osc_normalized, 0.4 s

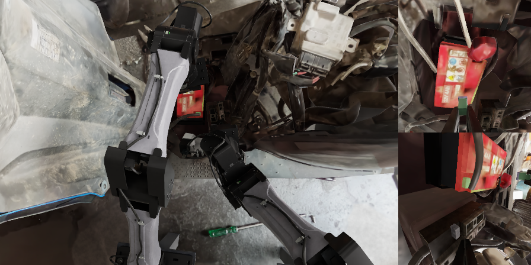R 384 73 42, 74 19 -65, 64 14 76, 0. L 470 164 77, 3 -3 -100, 29 -96 4, 10. Camera 229 69 785, 17 8 -98, 11 -99 -6

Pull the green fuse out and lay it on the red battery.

[0.045, 0.041, 0.192, 0.076, -0.083, 0.001, 1.00, 0.003, 0.021, -0.178, 0.012, 0.084, 0.009, 0.91]
